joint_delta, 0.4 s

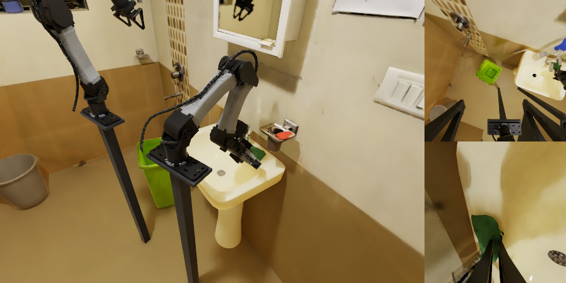R joints -7 154 38 71 10 100, 364 -301 2, 66 -25 -70, -66 26 -71, 10. L joints 13 78 99 -82 5 12, 283 279 493, 48 2 -88, -1 -100 -2, 93. Camera -319 -622 638, 63 50 -60, 62 -78 0

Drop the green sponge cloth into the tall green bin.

R514314310469494492490
